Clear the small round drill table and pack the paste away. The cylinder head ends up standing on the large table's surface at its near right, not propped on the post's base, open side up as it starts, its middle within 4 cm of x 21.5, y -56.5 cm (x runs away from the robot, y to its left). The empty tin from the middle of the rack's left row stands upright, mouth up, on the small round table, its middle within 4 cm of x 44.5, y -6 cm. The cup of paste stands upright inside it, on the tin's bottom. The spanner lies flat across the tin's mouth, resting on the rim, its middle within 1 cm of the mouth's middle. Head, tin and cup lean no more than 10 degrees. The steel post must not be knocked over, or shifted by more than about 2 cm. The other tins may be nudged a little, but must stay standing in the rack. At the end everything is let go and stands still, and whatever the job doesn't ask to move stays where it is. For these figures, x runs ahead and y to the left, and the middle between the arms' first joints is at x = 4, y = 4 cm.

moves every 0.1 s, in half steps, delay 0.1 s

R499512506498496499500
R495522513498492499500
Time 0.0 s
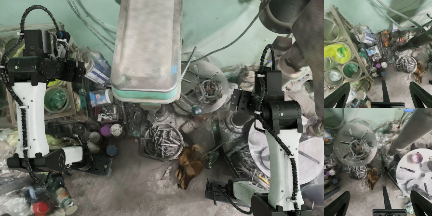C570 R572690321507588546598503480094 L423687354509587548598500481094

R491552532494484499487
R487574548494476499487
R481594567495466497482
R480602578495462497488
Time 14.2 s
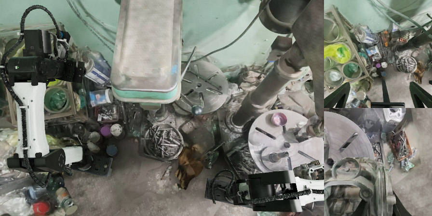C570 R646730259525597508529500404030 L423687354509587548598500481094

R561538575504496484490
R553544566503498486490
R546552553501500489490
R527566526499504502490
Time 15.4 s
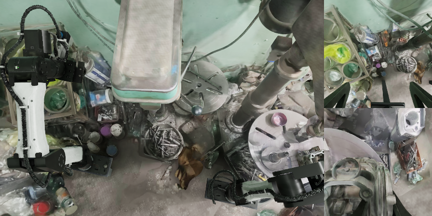C570 R659747273524596511534503406030 L423687354509587548598500481094

R484524491493502508490
R483524490493502508526
R483522490493502508527
R483522490493502508523
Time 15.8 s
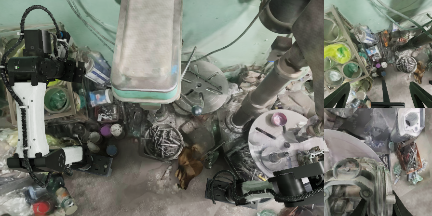C570 R660747274526596512533503406055 L423687354509587548598500481094

R472524489493502512500
R470526488492502514500
R470524488492502514500
R470518488493500512500
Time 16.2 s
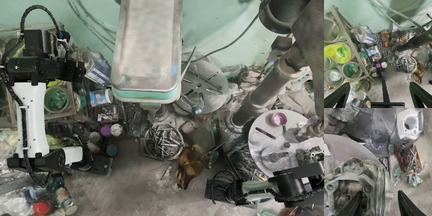C570 R660747274526596512533503406055 L423687354509587548598500481094

R473510487493500508500
R479488488496500500500
R486464492498500492500
R490444492501500487500
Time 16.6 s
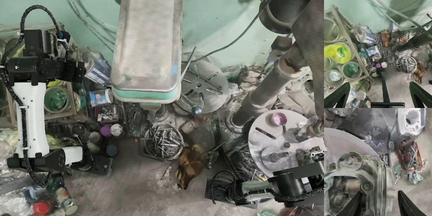C570 R658748273525596511533502406055 L423687354509587548598500481094

R492432493501500482500
R492446493501500487500
R490462492500500491500
R490480492
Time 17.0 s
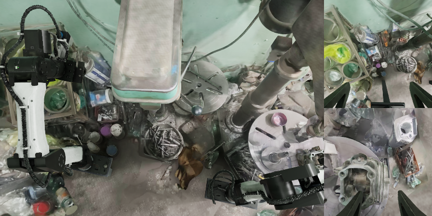C570 R658739274534593513533501406055 L423687354509587548598500481094

R490490492
R490492492
R490492492
R490492492
R490492492
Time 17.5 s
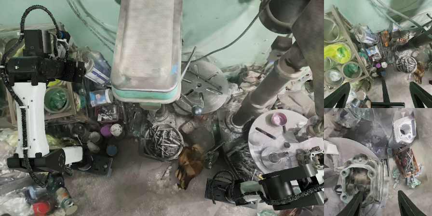C570 R658739273534593513533501406055 L423687354509587548598500481094

R492492493
R494496494
R497500496
R499502497
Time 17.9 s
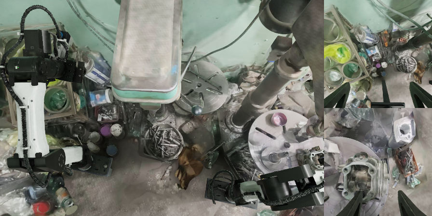C570 R657738273534593513533501406055 L423687354509587548598500481094

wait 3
R492498498
R484496496
R450496486497502505500 L493502501499494497500
R423494478496504511500 L487506502499486493500
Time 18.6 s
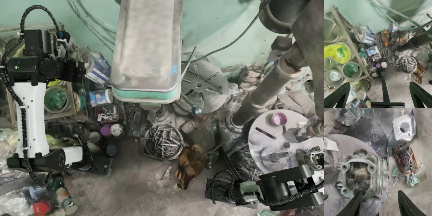C570 R654738272533594512533501405055 L423687354509587548598500481094

R386502467495506522500 L470512504499470486493
R362510460492508530500 L456520505496454477493
R346520456491508536495 L444520510499438470488
R340524455491510541495 L442518514502430464492
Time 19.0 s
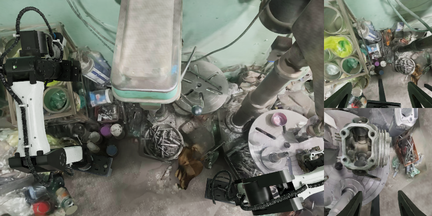C570 R636738267524597509532501405053 L416691354506589546600493501085

R340522459489504540495 L440518517503426461488
R340520466489498540500 L440520517504424459492
R345510492489474533495 L441520520504424459489
R348500514489452528500 L440522522504424459493
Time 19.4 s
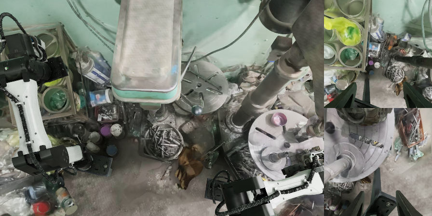C570 R613739262510599505533501406047 L405694354502589546589477539070

R359492543490426522494 L439524523502424460489
R371490555490414517500 L436528524502422460492
R389496564492408514495 L436530521500422459488
R406500567494408510500 L436530521500420459492
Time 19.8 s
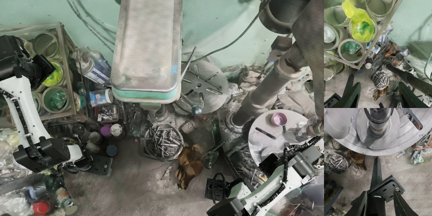C570 R594737272503600505575501434040 L394699356499589546562465570057

R424500575499412506500 L434528520502420460489
R434500582503414504500 L434528520502420460493
R444498597508412502500 L432526519502420460489
R449492613515408502500 L432526519502420460492
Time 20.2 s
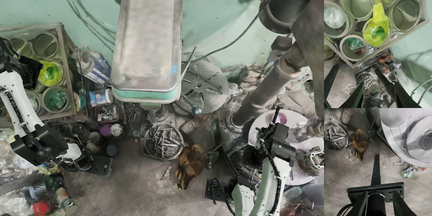C570 R583739281499600502598502479039 L383705356498591542523459588043

R455492635529410505494 L431522521503420461489
R453498650539414508494 L430512523504420463492
R454508666550422516495 L432512524507424467491
R452514681560428524500 L435520526505428471495
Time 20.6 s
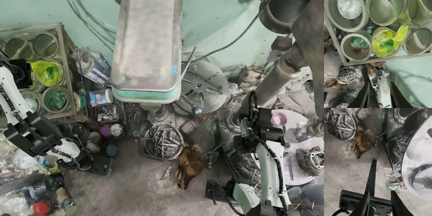C570 R578742297495600509598503521033 L372711358498592539479462590030

R451516695568430531500 L445540525504438472500
R448516702573430534500 L449550526504444477500
R444516700573432534500 L453562527504452480500
R444512700575434535500 L458576522504456480500
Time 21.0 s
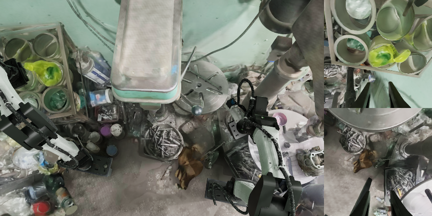C570 R574750320477594527586506551032 L364718360497592539451465580028

R446500696568440531495 L459588521501458478500
R448486697562444528495 L459588521502458480500
R449474691552452522500 L458586522502460480500
R444476675540460518500 L461586522502460480500
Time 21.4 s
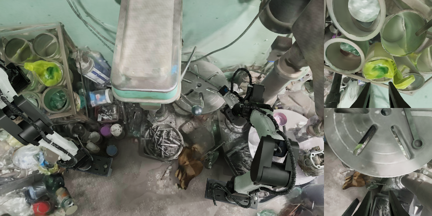C570 R570755346460584538571502571027 L359731362499593537434472569028

R443482649526466515500 L461582522501462482500
R442492630517468514500 L464580519501464482500
R451496596511474513500 L473562512501470487500
R461502563505480512500 L480548507501476489500
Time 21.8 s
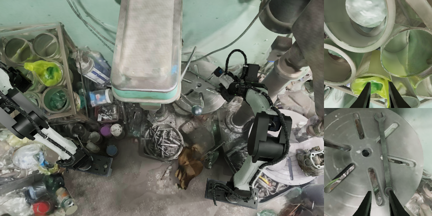C570 R565754369454579542561494579027 L354743365499593536421477557028

R468506525498486512500 L489530503500484491500
R471504511498488512500 L495520502499490493500
R474504506498490512500 L499518497499494493500
R476504507499490513500 L500516496499496493500
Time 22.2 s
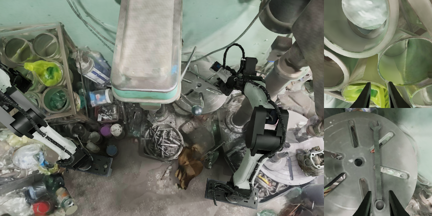C570 R564754371453579540559494580027 L352744366498593537418477553028

R475504509499490513500 L500516496499496493500
R476504510499490513500 L501516494498498492500
R478504506499492511500 L503516495497498494500
R483500502500494509500 L504512497
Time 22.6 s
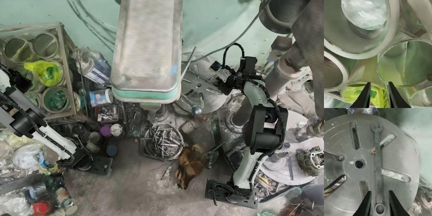C570 R562755372450577539557496582027 L352746365499593537417478552028

R488498500500496504500 L504504497
R496496503 L504500497
L504500497
L504500497
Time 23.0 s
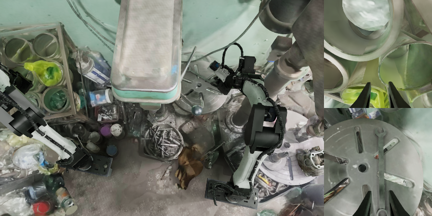C570 R560754372447576538556497583027 L352746365499593537417479552028

R503504499
R503504499
hold
hold
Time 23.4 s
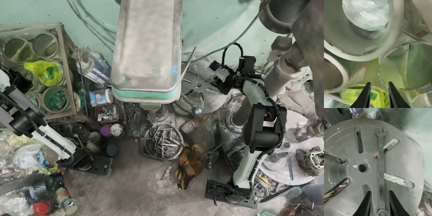C570 R560755372447576537556498583027 L352746365499593537417479552028

hold
R501508503 L500504500
R500514504 L500510500
R500526509496500500500 L498522503
R498536515 L497534505
R497536517496500500500 L495542509
R498532512 L492544514
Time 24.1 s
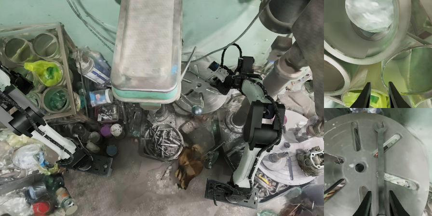C570 R560760373447577534556502583027 L353750365501594535417482552028

R499518511498500499500 L490536517
R500510509 L489530519504500505500
R500510504 L490522517506500506500
R500510500 L491516516504500505500
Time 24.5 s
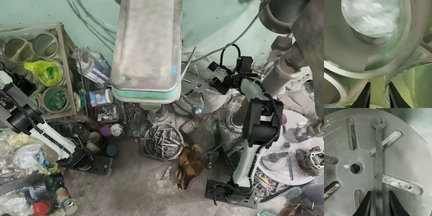C570 R560762374446577534555502583027 L352756365501594535416482551028

R500510500 L492510514504500505500
R500510500 L493506512
R500510500 L494504510
R500510500 L497502510
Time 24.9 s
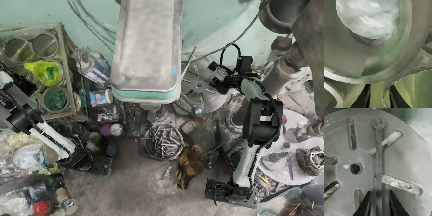C570 R560762374446577534555502583027 L352756366500593536416481551028

R498510499 L497504510
R501510498 L498502508
R501510498 L499504506
R501510498 L503502504
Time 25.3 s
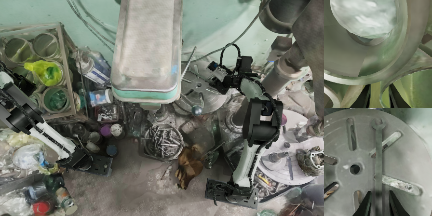C570 R560762374446577534555502583027 L351757367499593537416479551028

R501510498 L503502502
R501508498
R501508498
R501508498
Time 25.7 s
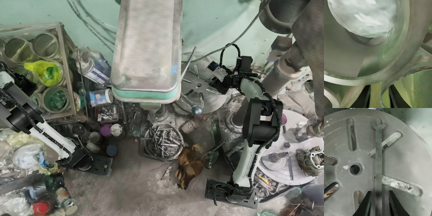C570 R560762375446577534555501584027 L351757367500593537417479551028

R502508497
R502512497
R502514497
R502514497498500499474 L498500499500500500472
R503514495497500498474 L498500499500500500472
R506514497497502496490 L500500500500500500489
R507514495497502496491
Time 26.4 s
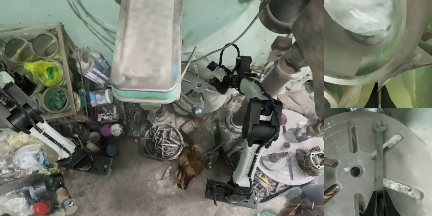C570 R559762375445576534554502584011 L351757368499593538417479551004

R507514495497502496491 L502500497
R507514495 L502500497
R507506492 L503496495
R508496490499502497491 L503490495502500501497
R509478484502504497491 L507478492505500503497
R510460478506506494491 L510466490509500505497
R519456462506516490491 L512458486514498508497
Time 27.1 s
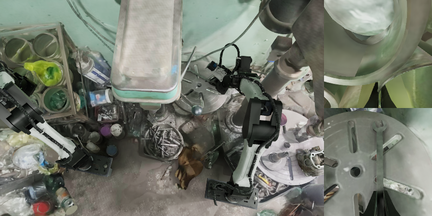C570 R559762375445576536554500584011 L352757367499592539417478551004

R528450449502524485491 L513448484517498510497
R543462439498540478491 L512448486524496515497
R554474436495552472491 L507454488528494520497
R566488434495562468491 L500460488530490524497
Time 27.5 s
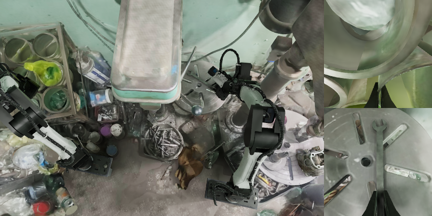C570 R560761365454580539564499577011 L356754367496588548419469549004

R575500434492570466491 L494466490530488524497
R582500443493574471491 L495458484528488520497
R588500448496578477490 L499450477524490515497
R590484465505578491490 L503436465517492510497
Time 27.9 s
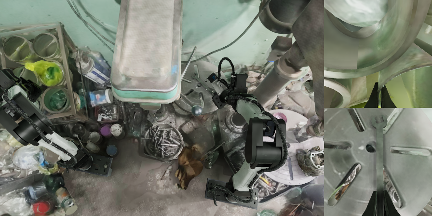C570 R562761356470583547580494560011 L356752366485580559421455542004

R586466481514578503491 L505428457512494507497
R572458494520570513491 L509422450507496504497
R561450506528564520491 L513420448505496503497
R550454514525550516491 L517416445502498501497
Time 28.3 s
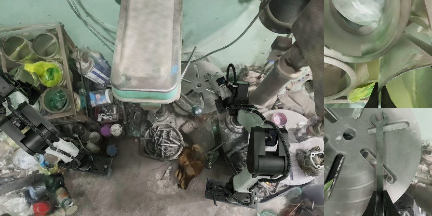C570 R568761353482581556594497534011 L358744360483577561420453538004

R541458516523540513491 L520416443
R537464516517528507491 L522416444498502503497
R535468515514522503491 L522416444495502504497
R531468515513516501491 L519424453
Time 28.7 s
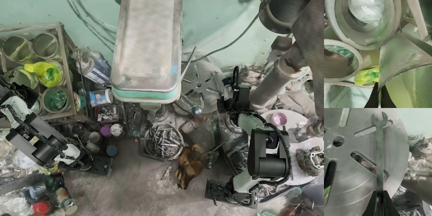C570 R570761353485579560597502523011 L361735353483577561420453537004

R529468514514514499491 L512436461
R529468514514512499491 L506452473
R527468513514510499491 L502462480
R526468515515510497491 L502466485
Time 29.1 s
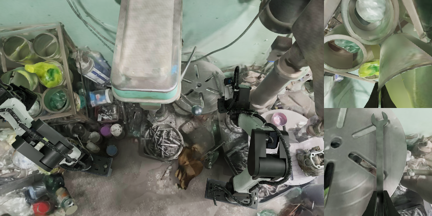C570 R570761353485579560598502521011 L363731350484578560420455539004

R526468515515510497491 L498466487
R524468514513508498491 L496466491501500507497
R517470511511506497491 L495464493502500508497
R506470510510502499491 L493466496504500509497
